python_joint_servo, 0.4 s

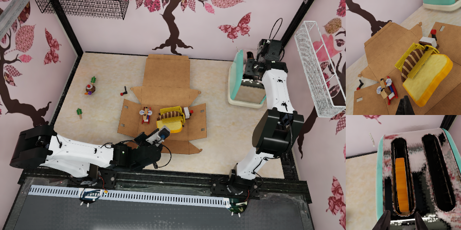R joints -9 99 92 -37 -1 -1, 481 -374 233, 70 -8 -71, -12 -99 0, 29. L joints -82 72 31 1 -58 -2, 177 40 148, 90 -29 -33, -44 -73 -53, 0. Camera -184 -35 915, 50 1 -87, 6 -100 2
right.servo_j([-0.155, 1.736, 1.600, -0.647, -0.021, -0.018])
right.gripper.move(0.029)
left.servo_j([-1.427, 1.256, 0.540, 0.014, -1.020, -0.031])
left.gripper.move(0.000)

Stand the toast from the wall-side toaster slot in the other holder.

right.servo_j([-0.157, 1.777, 1.605, -0.612, -0.024, -0.022])
right.gripper.move(0.028)
